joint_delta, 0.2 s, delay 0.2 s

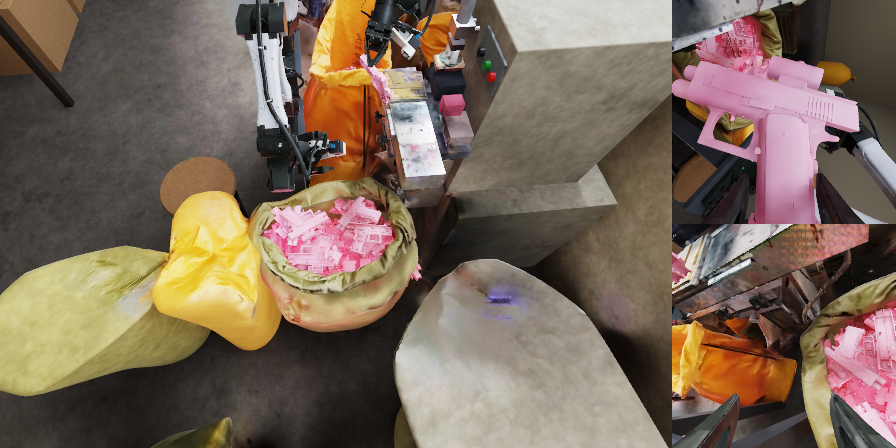R joints -90 95 45 -68 -45 -89, 119 -328 6, 71 32 -63, -1 -88 -47, 64. L joints -30 103 84 -58 57 -22, 247 -138 137, -31 -79 -54, -9 -54 84, 46. Camera 91 -946 811, 3 45 -89, 100 -8 0

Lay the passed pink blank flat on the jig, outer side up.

R420540491618619561499 L528487512472431679472
